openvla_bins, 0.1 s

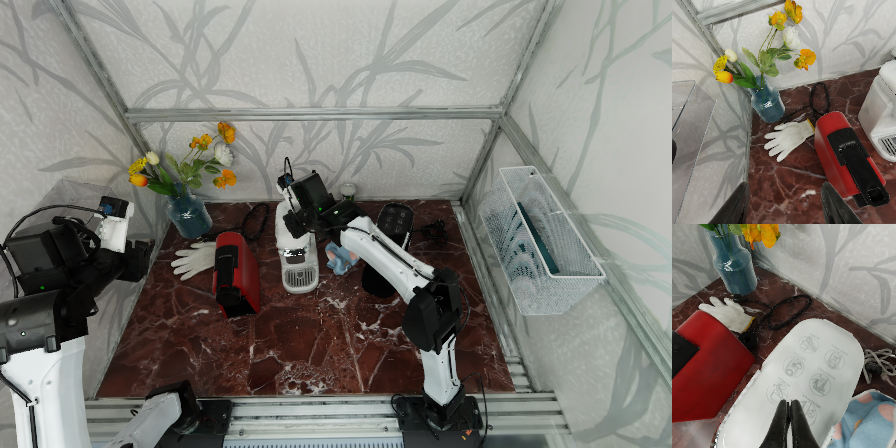R -115 -19 823, -51 -4 86, 75 -51 42, 0. L -400 36 614, -7 -35 93, 97 19 14, 51. Camera 903, -1 -64 -77

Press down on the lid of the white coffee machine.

128 128 128 128 128 128 0 132 130 130 129 127 123 132
